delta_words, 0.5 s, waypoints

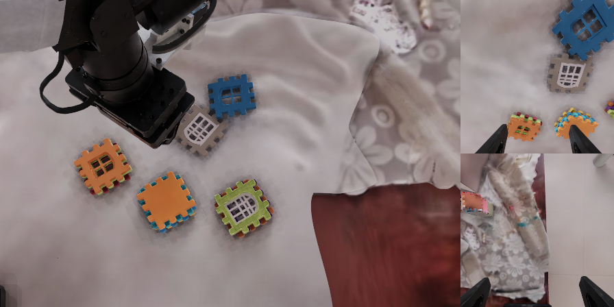R 406 402 436, -7 89 45, 99 2 12, 95. L -150 647 286, -1 100 -2, 81 0 -58, 66. Camera 711, -8 93 35, 100 9 0

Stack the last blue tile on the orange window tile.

R right 0 open 1 L right 85 down 4 away 44 tipnear 4 ccw 41 open 1
